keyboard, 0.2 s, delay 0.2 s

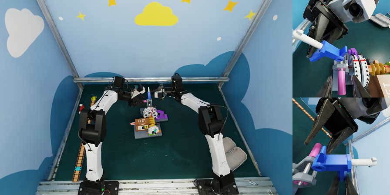R 35 726 627, -99 16 6, -8 -76 64, 13. L -11 735 570, 86 49 14, 14 4 -99, 34. Camera 906, 1 78 63, 100 -2 0

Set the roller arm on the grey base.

R> x13 L> r1 s1
